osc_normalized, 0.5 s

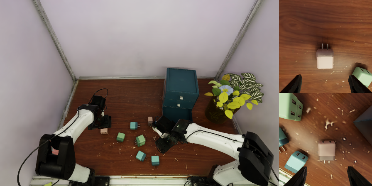R 186 -82 83, 16 13 -98, 62 -78 0, 68. L 286 273 85, 21 2 -98, 11 -99 0, 77. Camera -122 48 893, 63 1 -78, 1 -100 0

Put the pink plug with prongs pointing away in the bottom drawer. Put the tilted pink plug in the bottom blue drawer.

[0.028, 0.028, -0.273, 0.001, 0.011, 0.005, -0.38, 0.042, 0.002, -0.276, 0.001, 0.000, -0.001, -0.57]
